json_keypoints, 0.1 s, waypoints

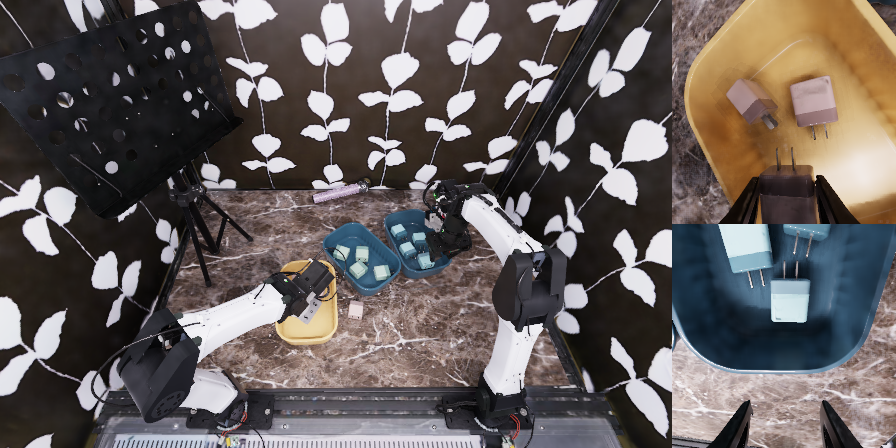R 367 -244 122, -2 0 -100, 24 -97 -1, 50. L 251 158 75, 45 9 -89, -47 -82 -32, 43. Camera -129 59 867, 64 0 -77, 0 -100 1
{"right": {"points": [369.8, -244.3, 241.8, 358.9, -210.4, 122.0, 375.9, -278.1, 121.7]}, "left": {"points": [196.5, 146.5, 181.6, 235.9, 131.7, 64.9, 265.4, 183.3, 85.2]}}

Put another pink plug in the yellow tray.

{"right": {"points": [370.7, -243.6, 243.0, 358.2, -210.4, 123.2, 375.3, -278.1, 123.0]}, "left": {"points": [197.7, 146.8, 144.3, 246.5, 147.4, 34.3, 256.1, 163.8, 40.4]}}
